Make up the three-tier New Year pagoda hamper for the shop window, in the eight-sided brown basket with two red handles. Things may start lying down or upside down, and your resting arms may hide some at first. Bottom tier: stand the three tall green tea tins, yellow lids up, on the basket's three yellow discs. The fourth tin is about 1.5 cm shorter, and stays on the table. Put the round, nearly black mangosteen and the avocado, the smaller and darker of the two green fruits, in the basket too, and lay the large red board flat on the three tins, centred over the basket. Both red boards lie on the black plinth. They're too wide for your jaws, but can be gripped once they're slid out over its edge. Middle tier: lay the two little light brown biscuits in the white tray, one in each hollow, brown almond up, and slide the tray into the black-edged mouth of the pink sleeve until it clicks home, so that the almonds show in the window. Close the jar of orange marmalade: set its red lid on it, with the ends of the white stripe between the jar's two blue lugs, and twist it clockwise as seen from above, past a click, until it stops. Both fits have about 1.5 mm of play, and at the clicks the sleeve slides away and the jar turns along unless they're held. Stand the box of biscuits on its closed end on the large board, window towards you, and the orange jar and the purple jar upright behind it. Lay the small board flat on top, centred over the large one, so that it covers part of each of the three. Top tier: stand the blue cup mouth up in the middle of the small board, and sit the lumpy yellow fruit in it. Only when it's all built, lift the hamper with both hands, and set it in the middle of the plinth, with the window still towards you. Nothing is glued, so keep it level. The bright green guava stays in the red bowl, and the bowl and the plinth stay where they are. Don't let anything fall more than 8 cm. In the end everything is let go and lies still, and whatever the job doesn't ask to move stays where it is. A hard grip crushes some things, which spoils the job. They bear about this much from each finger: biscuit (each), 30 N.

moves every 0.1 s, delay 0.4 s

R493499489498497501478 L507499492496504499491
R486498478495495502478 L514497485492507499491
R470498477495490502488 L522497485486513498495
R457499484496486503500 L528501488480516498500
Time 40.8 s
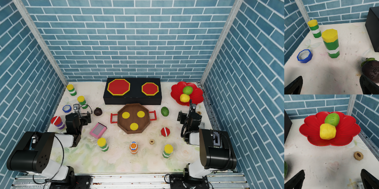C551 R578699378522540589597497477092 L405698376477537590597515519092

R441509494494481504500 L533514495472520497500
R434515498493479504500 L536520499468522497500
R433513503495478504500 L537520500466524497500
R437509507498479503500 L538521499465525497500
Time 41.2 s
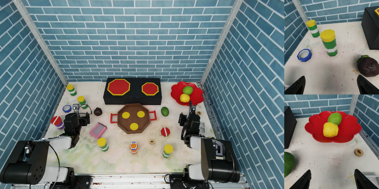C551 R573696373517541590598497482071 L407695373482542589598515513084

R458508514499485502500 L537522500465525497500
R475505520502489502500 L535521502466525496500
R490503521502495501500 L525522503471519497500
R496503519503498501500 L515521503476514498500
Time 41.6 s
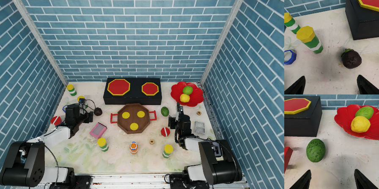C551 R553701371496548588600499506070 L416696376500563578599513490084

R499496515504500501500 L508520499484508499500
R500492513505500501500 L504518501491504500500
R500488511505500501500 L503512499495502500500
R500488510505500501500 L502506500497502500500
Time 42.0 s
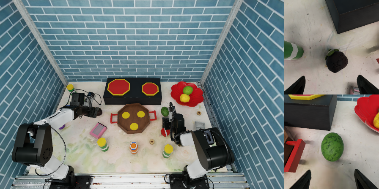C551 R545708373486553584599501516070 L424699382515581556595504468084

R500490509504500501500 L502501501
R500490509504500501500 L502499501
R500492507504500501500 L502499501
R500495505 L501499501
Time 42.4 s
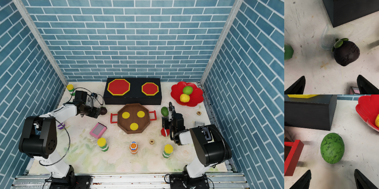C551 R545708375486553584599501516070 L425704382517586547593501464084

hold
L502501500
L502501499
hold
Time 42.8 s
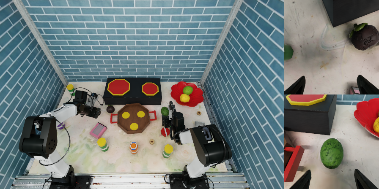C551 R545706377486549586599501516070 L425704382517587547593501464084

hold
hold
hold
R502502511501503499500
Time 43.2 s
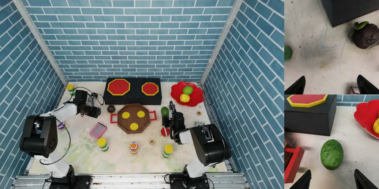C551 R545706377485549586599501516070 L425705382517587546593501463084

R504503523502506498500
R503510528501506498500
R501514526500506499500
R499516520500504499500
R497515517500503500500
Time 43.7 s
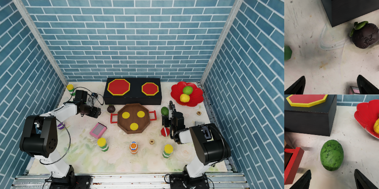C551 R545707379486549586599501516070 L425705382518587546593500463084

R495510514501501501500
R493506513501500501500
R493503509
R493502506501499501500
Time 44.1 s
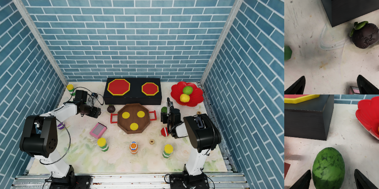C551 R545712387489550586599499513070 L425705382518587546593500463084

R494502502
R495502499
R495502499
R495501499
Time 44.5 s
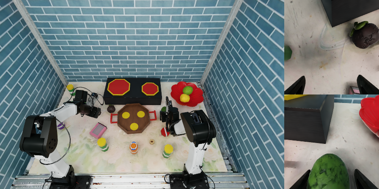C551 R544715391489550586599499513070 L425705382518587546593500463084

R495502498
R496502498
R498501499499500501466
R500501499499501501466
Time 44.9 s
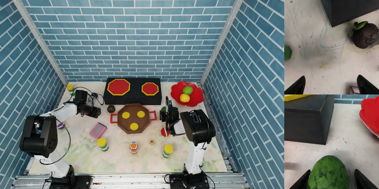C551 R544715392489549586599499513070 L425705382518587546593500463084

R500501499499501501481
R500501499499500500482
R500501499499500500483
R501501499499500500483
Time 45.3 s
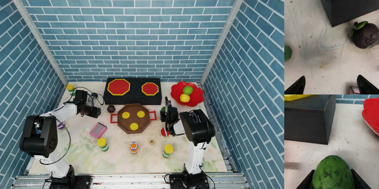C551 R543715392488549586599500514056 L425705382518587546593500463084

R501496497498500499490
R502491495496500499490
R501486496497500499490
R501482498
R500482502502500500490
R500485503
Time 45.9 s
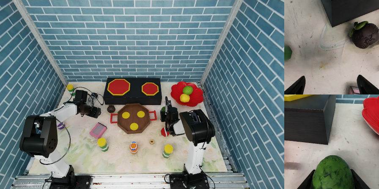C551 R543715391488550586599500513054 L425705382518587546593500463084

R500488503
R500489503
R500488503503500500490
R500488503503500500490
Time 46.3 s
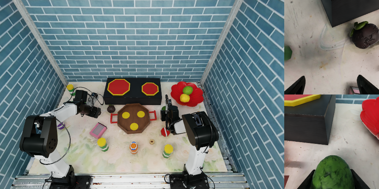C551 R543712391488552585599500513054 L425704382518587546593501463084

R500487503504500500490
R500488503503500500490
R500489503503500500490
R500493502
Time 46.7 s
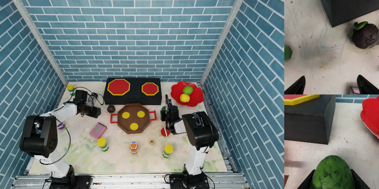C551 R543712391489553584599500513054 L425704382518587546593501463084

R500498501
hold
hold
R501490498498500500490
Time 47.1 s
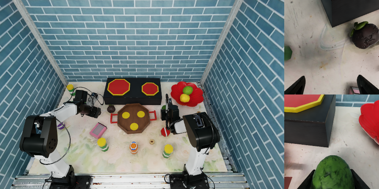C551 R543709391488550586599500513054 L425704382518587546593501463084

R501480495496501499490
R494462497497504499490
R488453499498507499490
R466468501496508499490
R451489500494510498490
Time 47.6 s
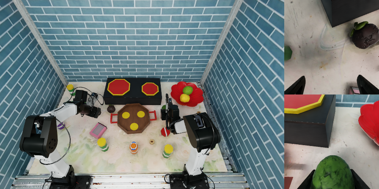C551 R543708391488551585599500513054 L425704382518587546593501463084

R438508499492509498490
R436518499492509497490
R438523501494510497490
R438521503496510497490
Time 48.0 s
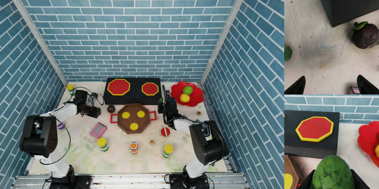C551 R533689393489546588599501512054 L425704382518587546593501463084

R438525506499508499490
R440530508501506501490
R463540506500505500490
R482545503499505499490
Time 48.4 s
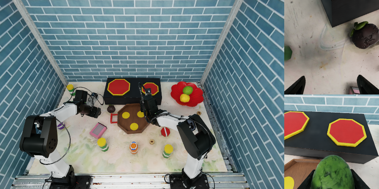C551 R505688394489549587599501512054 L425704382518587546593501463084

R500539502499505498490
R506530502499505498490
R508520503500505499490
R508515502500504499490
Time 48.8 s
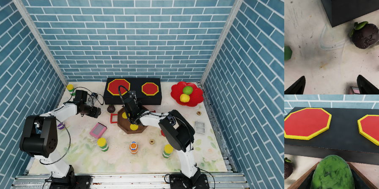C551 R485694395488548587599502513054 L425704382518587546593501463084

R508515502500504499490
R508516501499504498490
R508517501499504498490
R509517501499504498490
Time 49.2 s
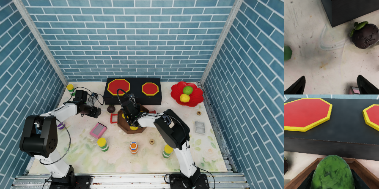C551 R483701394490550586599501511054 L425704382518587546593501463084

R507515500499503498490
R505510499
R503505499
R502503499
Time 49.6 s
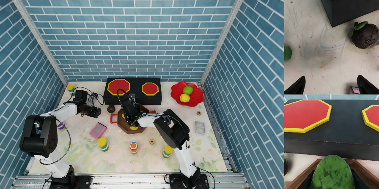C551 R484702395491549587599502510054 L425704382518587546593501463084

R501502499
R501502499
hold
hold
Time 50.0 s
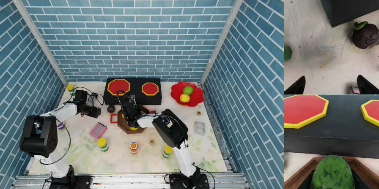C551 R485705395493550587600500508054 L425704382518587546593501463084

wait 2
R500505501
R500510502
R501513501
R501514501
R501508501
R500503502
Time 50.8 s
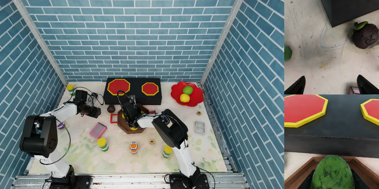C551 R485706395493550586600500508054 L425704382518587546593501463084

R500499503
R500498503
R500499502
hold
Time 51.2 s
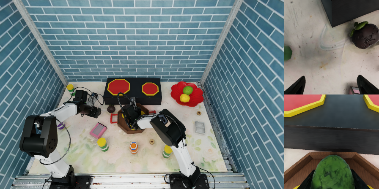C551 R485710394494551586600499508054 L425704382518587546593501463084

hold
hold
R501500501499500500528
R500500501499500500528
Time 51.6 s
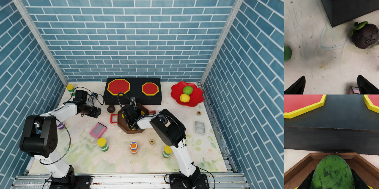C551 R485710394493550586600500508054 L425704382518587546593501463084

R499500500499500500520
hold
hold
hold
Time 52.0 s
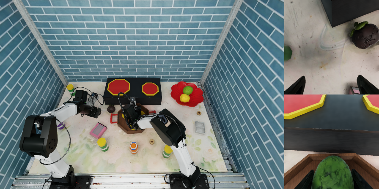C551 R485710395493550587600500507070 L425704382518587546593501463084

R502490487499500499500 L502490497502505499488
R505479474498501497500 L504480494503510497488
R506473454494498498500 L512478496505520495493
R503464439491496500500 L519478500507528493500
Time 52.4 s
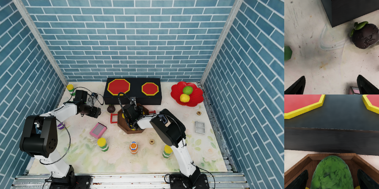C551 R486710395494550586600500507080 L425704382518587546593501463084

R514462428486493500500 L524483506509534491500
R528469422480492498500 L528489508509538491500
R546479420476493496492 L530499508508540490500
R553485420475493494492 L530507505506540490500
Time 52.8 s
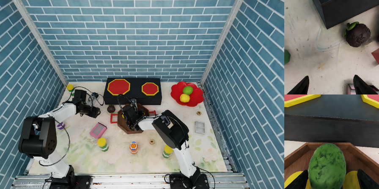C551 R488709387494555583600497509080 L427702382524586546589500453072

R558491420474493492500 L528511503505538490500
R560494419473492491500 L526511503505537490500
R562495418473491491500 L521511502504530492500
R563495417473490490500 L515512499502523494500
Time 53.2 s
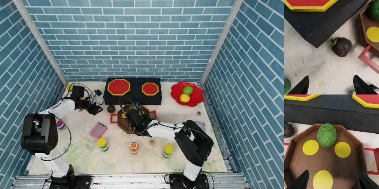C551 R494697368488565575599499516078 L432697386543579544571501430072

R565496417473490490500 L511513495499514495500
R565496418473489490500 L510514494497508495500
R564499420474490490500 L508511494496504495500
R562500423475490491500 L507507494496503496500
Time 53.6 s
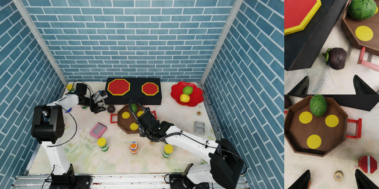C551 R512688344486582556597500525073 L439701391561573530541503409072

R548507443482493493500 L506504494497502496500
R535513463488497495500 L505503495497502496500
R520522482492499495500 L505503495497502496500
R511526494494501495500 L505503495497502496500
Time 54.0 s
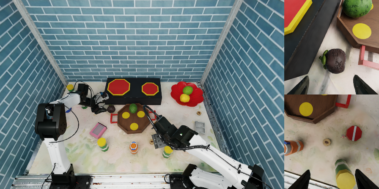C551 R529683323486591538595502532073 L440705392564572526535502406072

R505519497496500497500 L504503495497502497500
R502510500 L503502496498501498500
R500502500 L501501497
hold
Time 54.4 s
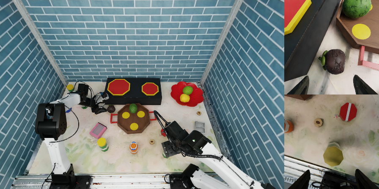C551 R540685314490595528595501532073 L440705391565572525534502406072

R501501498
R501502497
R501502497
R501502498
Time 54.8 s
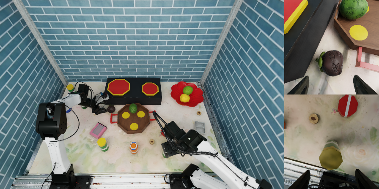C551 R540689314493597525595499531073 L441705391567570523533500406072

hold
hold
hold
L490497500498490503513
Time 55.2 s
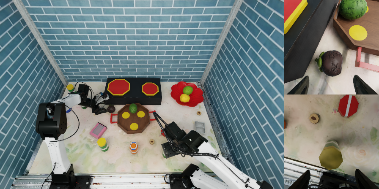C551 R540689314492596525595500532073 L441705390567570523533499406072

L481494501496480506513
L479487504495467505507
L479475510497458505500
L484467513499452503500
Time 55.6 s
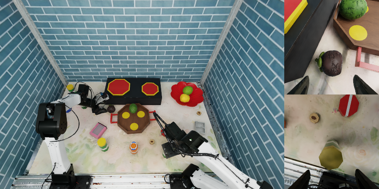C551 R540689314492596525595500532073 L441705390567570523533499406074

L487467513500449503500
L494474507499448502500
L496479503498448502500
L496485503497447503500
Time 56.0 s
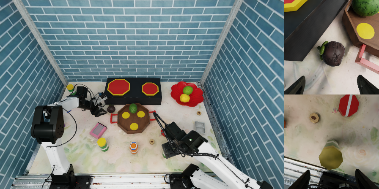C551 R540689314492596525595500532073 L437705388557576533557493418084

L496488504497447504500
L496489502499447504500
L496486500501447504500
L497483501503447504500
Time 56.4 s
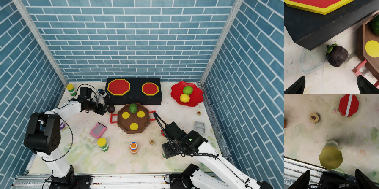C551 R540689314492596525595500532073 L440699387536580548586492449084

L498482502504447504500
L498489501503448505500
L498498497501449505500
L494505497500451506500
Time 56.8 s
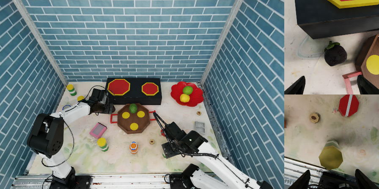C551 R540689314492596525595500532073 L446699385511584552599493489084

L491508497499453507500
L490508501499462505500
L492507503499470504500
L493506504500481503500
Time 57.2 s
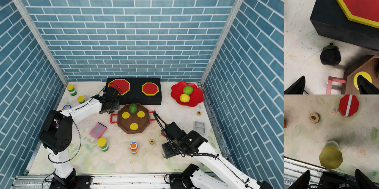C551 R540689314492596525595500532073 L453697387488585551595495531084

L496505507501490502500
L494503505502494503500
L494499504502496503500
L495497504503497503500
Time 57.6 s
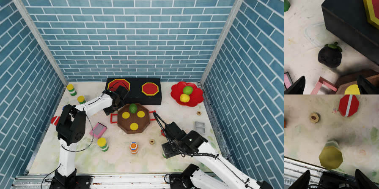C551 R540689314492596525595500532073 L456702389474587541580497560084

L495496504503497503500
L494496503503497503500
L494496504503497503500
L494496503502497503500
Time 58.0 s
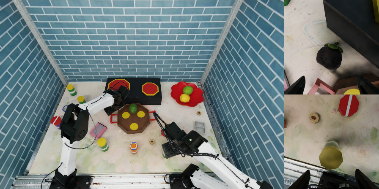C551 R540689314492596525595500532073 L456704390472588538578497563084

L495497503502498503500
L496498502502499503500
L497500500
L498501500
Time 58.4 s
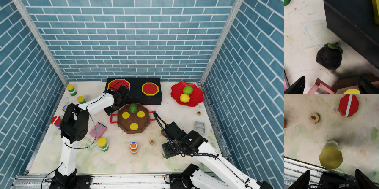C551 R540689314492596525595500532073 L456703390472588539577496564084

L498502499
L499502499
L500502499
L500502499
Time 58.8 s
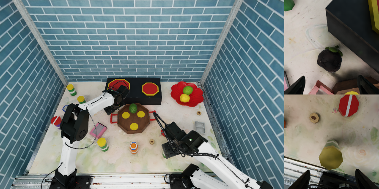C551 R540689314492596525595500532073 L455702391469586540576497565084

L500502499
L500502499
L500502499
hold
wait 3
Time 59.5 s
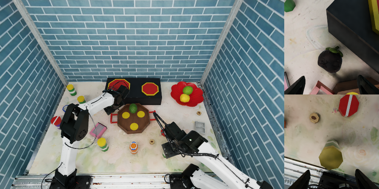C551 R540689314492596525595500532073 L455702391469586540576497565084

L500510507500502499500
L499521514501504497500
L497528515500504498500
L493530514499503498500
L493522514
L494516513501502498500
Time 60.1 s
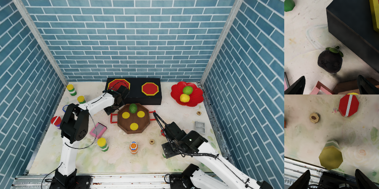C551 R540689314492596525595500532073 L455703391469586541576497564084

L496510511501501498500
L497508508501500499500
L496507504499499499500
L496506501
